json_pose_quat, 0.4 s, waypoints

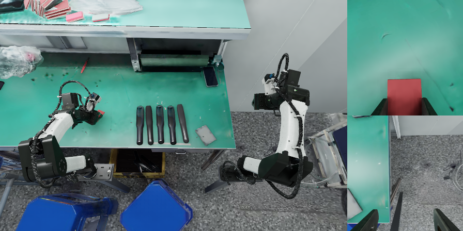R 269 -425 228, 43 -1 -90, -1 -100 1, 63. L 285 367 64, 49 -24 -84, -44 -90 0, 39. Camera -168 -17 951, 45 -2 -89, 0 -100 2
{"right": {"position": [0.269, -0.425, 0.228], "rotation": [0.006, 0.975, -0.002, 0.220], "gripper": 0.063}, "left": {"position": [0.285, 0.367, 0.064], "rotation": [0.065, 0.934, -0.217, 0.276], "gripper": 0.039}}

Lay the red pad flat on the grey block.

{"right": {"position": [0.266, -0.424, 0.227], "rotation": [0.002, 0.977, -0.001, 0.215], "gripper": 0.064}, "left": {"position": [0.326, 0.199, 0.096], "rotation": [0.124, 0.863, -0.406, 0.272], "gripper": 0.027}}
